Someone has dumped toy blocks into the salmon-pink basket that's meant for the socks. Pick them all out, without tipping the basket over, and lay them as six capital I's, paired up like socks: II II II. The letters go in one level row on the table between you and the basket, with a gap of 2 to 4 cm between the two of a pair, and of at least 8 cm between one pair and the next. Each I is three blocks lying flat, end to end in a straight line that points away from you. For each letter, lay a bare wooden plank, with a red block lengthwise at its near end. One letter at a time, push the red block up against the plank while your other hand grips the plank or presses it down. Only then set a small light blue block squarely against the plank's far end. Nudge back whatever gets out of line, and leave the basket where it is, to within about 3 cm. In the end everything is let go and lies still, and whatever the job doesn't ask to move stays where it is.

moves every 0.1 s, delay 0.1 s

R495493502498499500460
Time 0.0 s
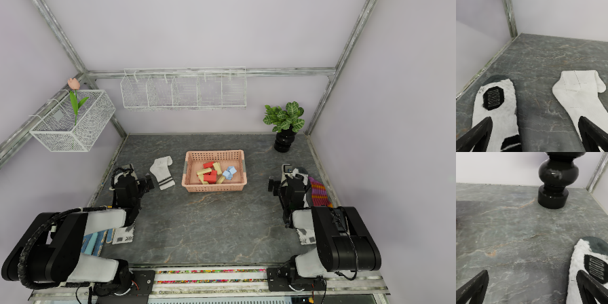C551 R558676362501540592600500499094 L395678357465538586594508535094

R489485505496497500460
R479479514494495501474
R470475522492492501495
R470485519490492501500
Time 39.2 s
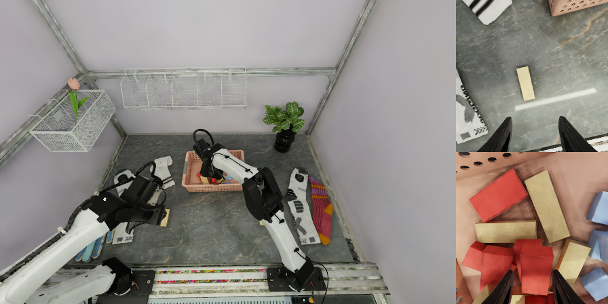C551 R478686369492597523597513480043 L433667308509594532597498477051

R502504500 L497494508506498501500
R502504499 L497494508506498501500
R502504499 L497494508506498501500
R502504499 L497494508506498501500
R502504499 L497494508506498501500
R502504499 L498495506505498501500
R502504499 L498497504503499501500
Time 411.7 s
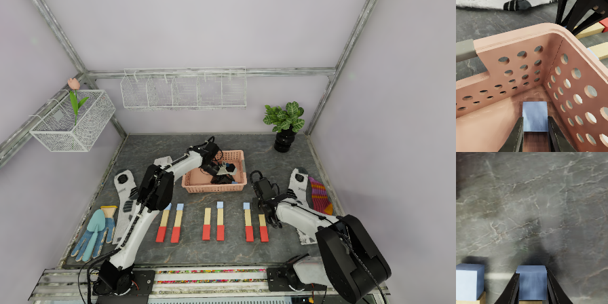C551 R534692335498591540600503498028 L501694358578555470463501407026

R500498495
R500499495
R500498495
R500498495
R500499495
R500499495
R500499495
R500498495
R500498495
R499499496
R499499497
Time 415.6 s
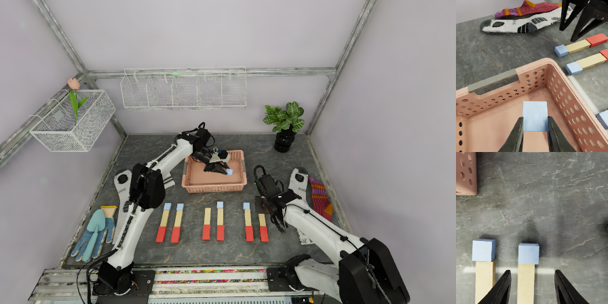C551 R536680330499592539600501502048 L494672363580554475465508407026

R509479491496478501500 L484461483495486518490
R509478489497473502500 L485473481492483522490
R508478488497470503500 L486479480492481523490
R505476488499468503500 L490486478492480523490
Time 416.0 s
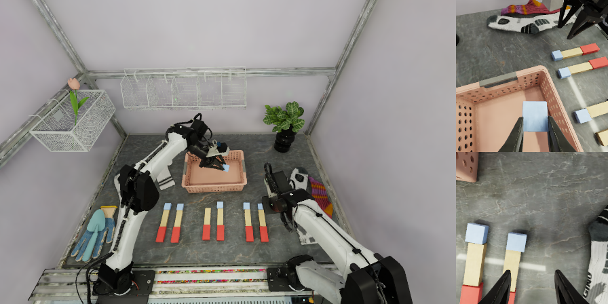C551 R540677328495593535599500514048 L490661361576561480473502404026

R503474488501467504500 L490492478492478523490
R500472488505466504500 L488493482494476522490
R499470488508466505500 L487491486496475521490
R497470489509468505500 L486490490499474519490
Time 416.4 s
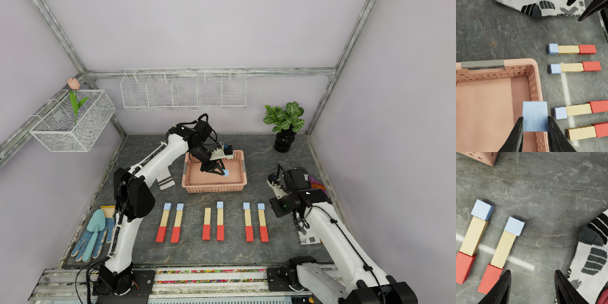C551 R545670324485593533591501541048 L489659352563576485493487401026

R495469491511470505500 L486489491501473518490
R493474492510474504500 L485490491502472517490
R492478492509477504500 L485488493504471516490
R491491492502483505500 L484488495506470514490
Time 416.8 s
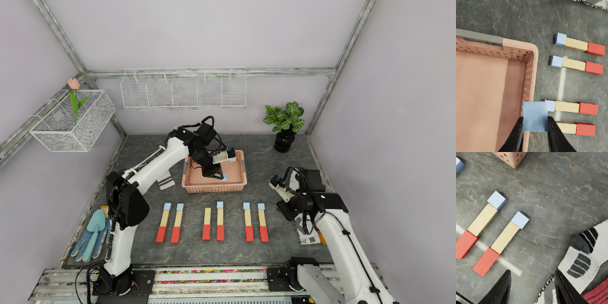C551 R547663321475590536579497561048 L487658346551586494518483403026

R491502493497488505500 L483489496507470513490
R491503496497492505500 L481489497508469511490
R491500498498495505500 L481488499510469510490
R492497499500496505500 L481488499511468508490
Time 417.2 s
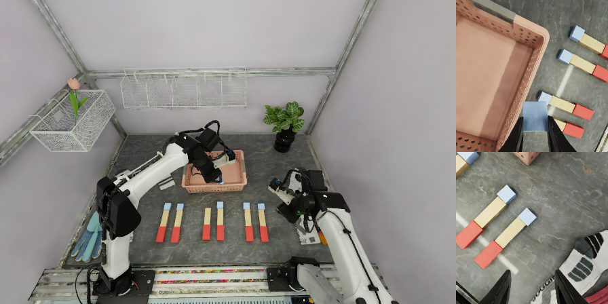C551 R547664319472590532573499568048 L485658341540592505540487409026

R493497499500497505500 L481487500513468507490
R493497499500497504500 L480487500514468505490
R493497499500498504500 L479487501515468504490
R493497499500498504500 L478487502516468502490
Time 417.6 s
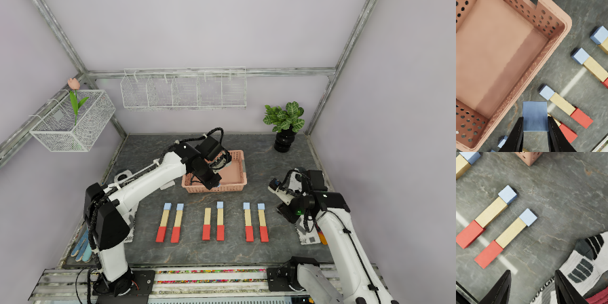C551 R547664319471590532572499569048 L483659337527595518563496422026

R494497499500498504500 L478487503517467500490
R494497499499498504500 L477487502518468499490
R494497499500498504500 L477487502519468497490
R494497499500498504500 L477488503520468496490
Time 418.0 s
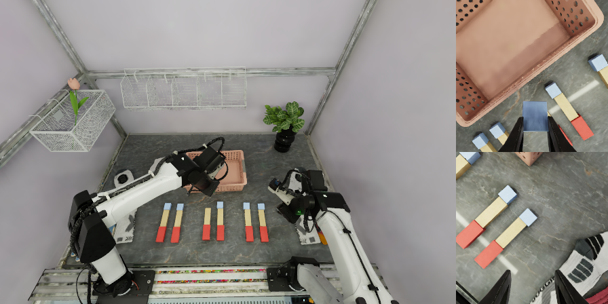C551 R547664318471590532572499569048 L479661333516593533583506444026

R494497499500498504500 L476490503521468495490
R493497499500498504500 L475492503522469493490
R493497499500498504500 L474493502523469492490
R494497499500498504500 L473498502524470490490
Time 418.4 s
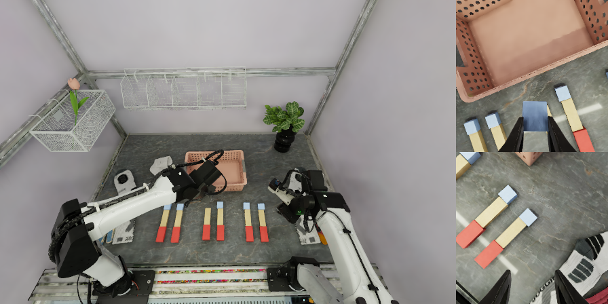C551 R547664318471590532572499569048 L475665329507588546594509467026

R494497499500498504500 L473503502525471488490
R494497499500498504500 L474509502523476489490
R493497499500498504500 L478509504520480490490
R494497499500498504500 L484505507518485491490
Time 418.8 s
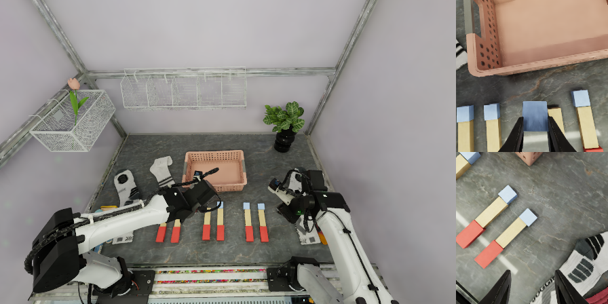C551 R547664318471590532572499569048 L468674326500581558599507489026

R494497499500498504500 L490496510516489492490
R494497499500498504500 L492494509514492494490
R493497499500498504500 L493493508512494495490
R493497499500498504500 L491495505511495497490
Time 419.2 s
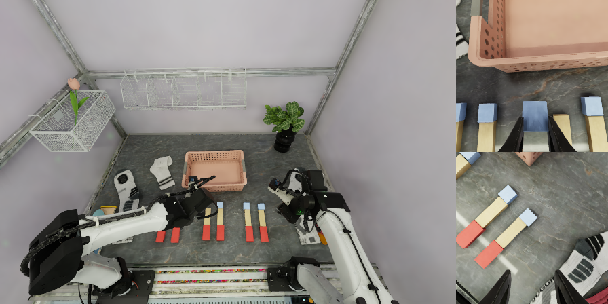C551 R547664318471590532572499569048 L467679326500578563600502497026

R494497499500498504500 L490496504510495498490
R495497499500499504500 L490495504509495499490
R495497499500499504500 L491493504509496499490
R495498499500499503500 L491494505508496500490
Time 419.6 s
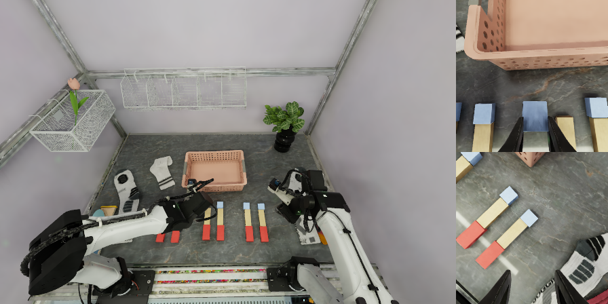C551 R546664318470590532572500569048 L466682326501577564600501498026

R495498499500499503500 L491496504507496502490
R496498499500499503500 L491496505507496503490
R496498499500499503500 L491496505507496503490
R496498499500499503500 L491496504507496503490
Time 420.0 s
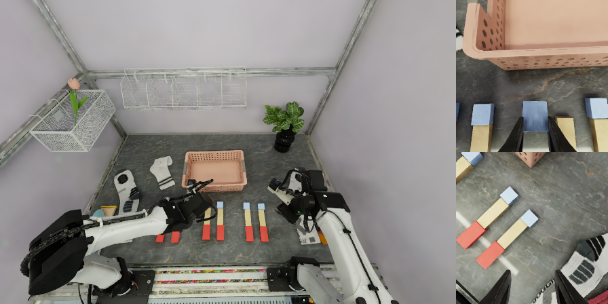C551 R546664318470590532572500569048 L466683326501576565600500498026

R496498499500499503500 L491496504506496503490
R496498499500499503500 L491495504506496503490
R496498499500499503500 L490495504506496503490
R496498499500499503500 L490495504506496503490
R496498499 L490495504506496503490
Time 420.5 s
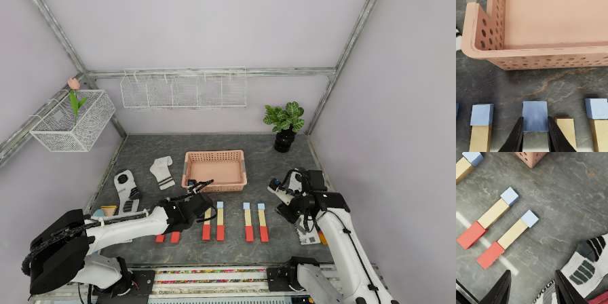C551 R546664318470590532572500569048 L466683326501576565600500498026

R497498499 L490495504506496503490
R498498500 L490495504506496503490
L490495504506496503490
L491495503506497502490
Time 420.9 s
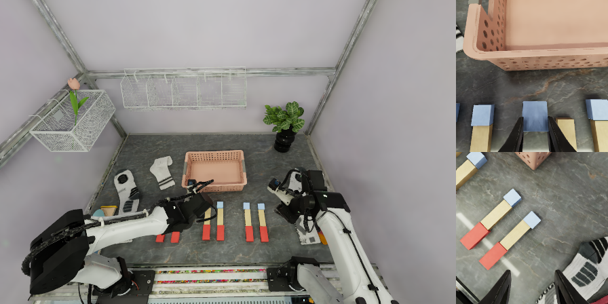C551 R545664318468589531572502570048 L466683326500576565600500499026

L493496503505498502490
L496495502503499501490
L499494503503499500490
L500494502
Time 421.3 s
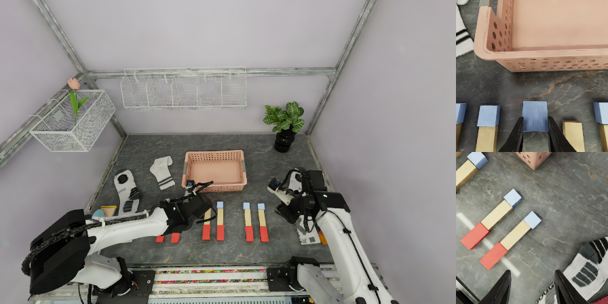C551 R545664318467589531572502570048 L464683327497574567600503501026

L500494502
L500494502
L500494502
L500494502
L500495502
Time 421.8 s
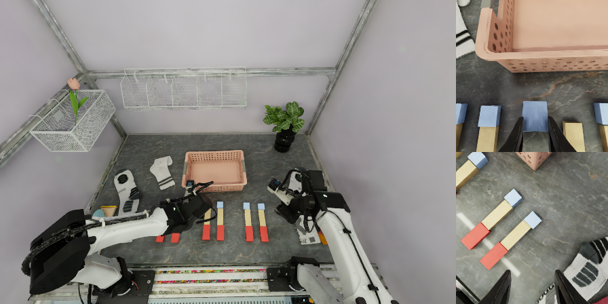C551 R545664318467589531572502570048 L464683327497574568600504501026

L500495501
L501496501
L501496501
L501496501
